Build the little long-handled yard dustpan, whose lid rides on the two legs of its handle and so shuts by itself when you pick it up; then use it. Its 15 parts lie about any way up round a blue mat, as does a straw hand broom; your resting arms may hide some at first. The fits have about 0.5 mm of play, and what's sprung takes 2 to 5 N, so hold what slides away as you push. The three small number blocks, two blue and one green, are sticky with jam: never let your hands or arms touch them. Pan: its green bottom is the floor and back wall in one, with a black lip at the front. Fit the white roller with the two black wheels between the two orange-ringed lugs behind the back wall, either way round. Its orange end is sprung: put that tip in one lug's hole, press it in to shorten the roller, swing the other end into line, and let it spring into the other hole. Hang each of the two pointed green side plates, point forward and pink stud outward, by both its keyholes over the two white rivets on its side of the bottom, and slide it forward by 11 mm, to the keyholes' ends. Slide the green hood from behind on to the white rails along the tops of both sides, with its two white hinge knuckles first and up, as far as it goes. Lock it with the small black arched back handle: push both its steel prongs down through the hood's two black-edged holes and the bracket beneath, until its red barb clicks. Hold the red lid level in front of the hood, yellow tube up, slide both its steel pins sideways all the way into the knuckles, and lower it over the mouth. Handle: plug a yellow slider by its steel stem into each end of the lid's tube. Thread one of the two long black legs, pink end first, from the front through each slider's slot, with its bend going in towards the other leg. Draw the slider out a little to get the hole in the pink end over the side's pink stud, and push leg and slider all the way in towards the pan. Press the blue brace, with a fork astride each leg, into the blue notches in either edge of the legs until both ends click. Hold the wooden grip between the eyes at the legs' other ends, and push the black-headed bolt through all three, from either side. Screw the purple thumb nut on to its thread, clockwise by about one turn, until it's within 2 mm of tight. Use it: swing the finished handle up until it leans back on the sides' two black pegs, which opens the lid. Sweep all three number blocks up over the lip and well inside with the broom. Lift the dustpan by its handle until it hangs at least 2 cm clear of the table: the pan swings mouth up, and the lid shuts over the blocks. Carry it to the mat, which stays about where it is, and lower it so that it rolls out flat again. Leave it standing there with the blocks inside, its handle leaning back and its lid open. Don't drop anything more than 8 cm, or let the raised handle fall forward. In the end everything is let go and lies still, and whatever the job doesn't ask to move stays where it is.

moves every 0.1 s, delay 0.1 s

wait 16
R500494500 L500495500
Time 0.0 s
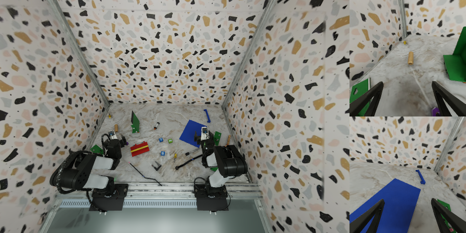C550 R552691376500517599600491502093 L392702368460528587591503541094

R500487500 L500490500
R500480500 L500484500
R500475501 L500481502
R500477502 L500482503
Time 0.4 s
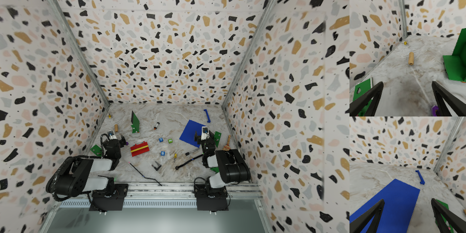C550 R552688376500517599600491502093 L392699367460528587591503541094

R500480502 L500482504
R500481502 L500482504
R500480502 L500481504
R498488509494500501500 L501481503
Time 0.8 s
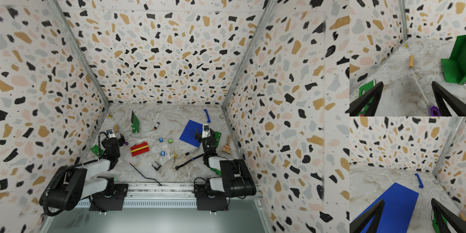C550 R552682376500516599600491502093 L392694367460527587591503541094

R497495516489500501500 L501481503
R495500520484499502500 L505483511495503499500
R495504519482500503500 L510485519491505499500
R495509514479500503500 L514486524486508498500
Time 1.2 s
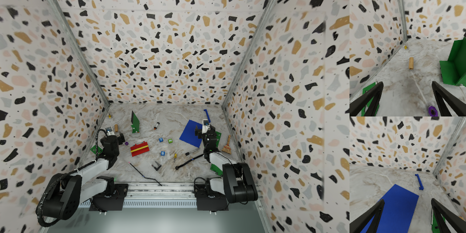C550 R552678380500522598600491502093 L392691367460529587591504541094

R494513510477500503500 L516490523483510497500
R495511505477500503500 L518494517480511497500
R495509502477500503500 L518495513479511496500
R495507498478500504500 L518496507478511496500
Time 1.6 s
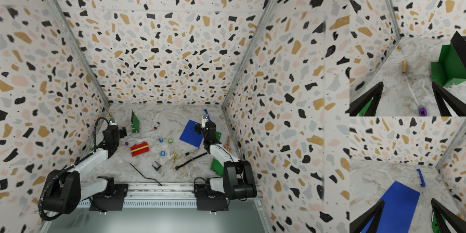C550 R551678386500539592600493503093 L398685376468540586594506532094

R494506495477500504500 L517494503477510496500
R494504490477501504500 L516493498477510495500
R494501487477501503500 L516492494477510495500
R495500482477501503500 L515491488477509494500
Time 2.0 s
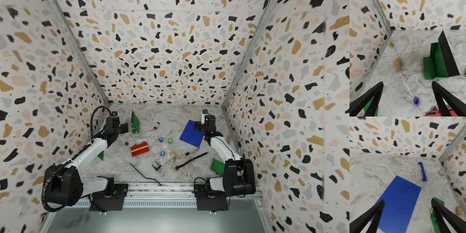C550 R550676387500556583600496503093 L404682380479557580597507521094

R494499479477501503500 L514490484477509494500
R495498475477501503500 L514488479477508493500
R495497472476501503500 L513487475476508493500
R495495467476501503500 L512488473478507493500
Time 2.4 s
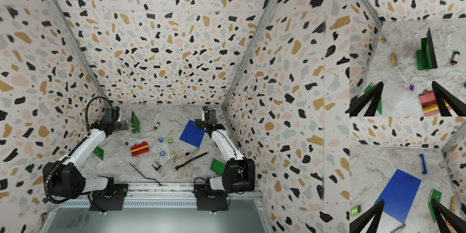C550 R550672383500571570600499501093 L410676377491574567599503511094

R495494464476502502500 L510489472479506494500
R496496465479502502500 L507494474483505495500
R496498469482501502500 L504496479486504496500
R498501473485501501500 L502498483490503497500
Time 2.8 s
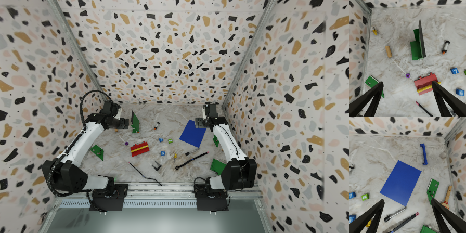C550 R549668377500582557600500500093 L414673371499584555600498505094

R497501477488501501500 L501497487492502498500
R497500483491501501500 L501496491495501499500
R496498486493500501500 L500495495
R497496487493500501500 L499496497
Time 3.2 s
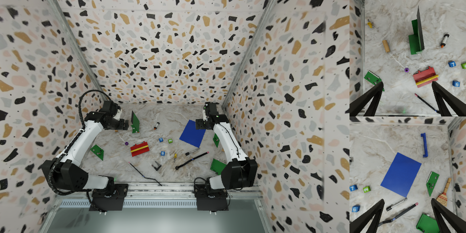C550 R549668372500587549600501498093 L415673367501587548600497504094

R497495487493500502500 L499495499
R496496489494500502500 L499495499
R496498490495500502500 L499495500
R497499492496500501500 L499495500
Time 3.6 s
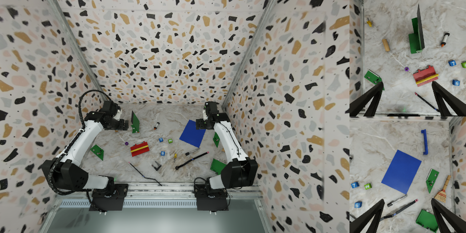C550 R549667370500589545600501498093 L415673367501588548600497504094

R497499494497500501500 L499495500
R497498496 L499495500
R497498496 L499495500
R497498496 L499495500
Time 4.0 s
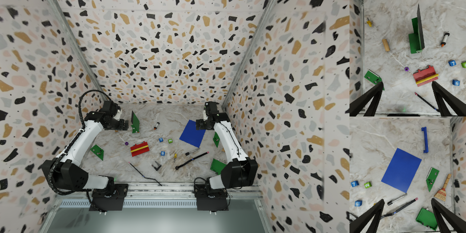C550 R549667369500590544600501498093 L415673367501588547600497504094

R497498496 L499495500
R497498496 L499496500
R497498496 L499498500
R497498496
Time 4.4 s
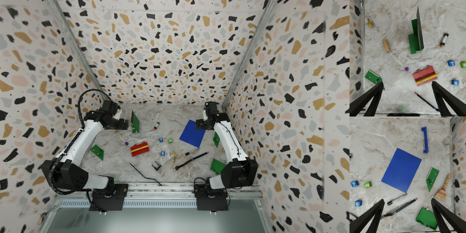C550 R549667369500590544600501498093 L415672367501588548600496504094

R497498497
R497499498
R498500499
hold
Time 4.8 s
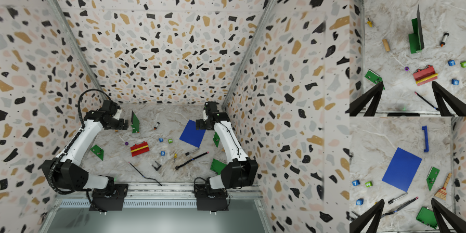C550 R549666368500590543600502498093 L414672367501588547600497504094

hold
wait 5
L511504499499507502484
L522509499497515504484
L530514498495520506492
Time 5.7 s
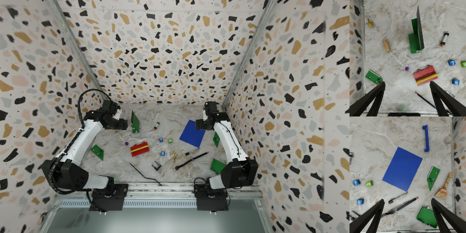C550 R549667368499590543600502498093 L415672367502588547600497501083

L535517496494524507500
L534517494494524508500
L533516492495524508500
L532516490495524508500
